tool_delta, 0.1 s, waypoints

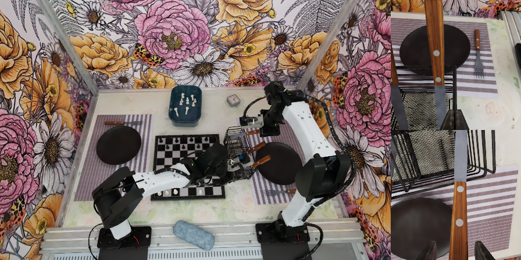R 275 750 461, -7 99 14, 4 -14 99, 40. L 179 783 301, 85 51 12, 14 -1 -99, 3. Camera 927, 0 85 53, 100 0 0

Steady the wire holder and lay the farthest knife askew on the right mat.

R501502499499500501501 L500500500502499499497
